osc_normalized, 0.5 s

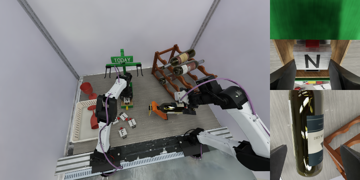R 186 -210 263, 32 47 -82, 95 -18 27, 87. L 381 114 47, 6 -1 -100, -9 -100 1, 50. Camera -27 107 824, 53 -8 -84, -17 -99 -1

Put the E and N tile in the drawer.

[0.000, 0.000, 0.000, 0.000, 0.000, 0.000, -1.00, -0.001, 0.004, -0.003, -0.014, 0.003, 0.000, 0.04]
